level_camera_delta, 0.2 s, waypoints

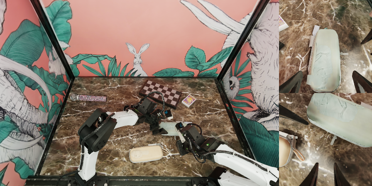R 219 833 320, -23 88 42, 92 5 39, 29. L 148 821 427, 78 62 1, 2 -1 -100, 92. Camera 895, 0 78 63, 100 0 0

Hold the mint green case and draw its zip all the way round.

R493501520507542495496 L508497502501505493501
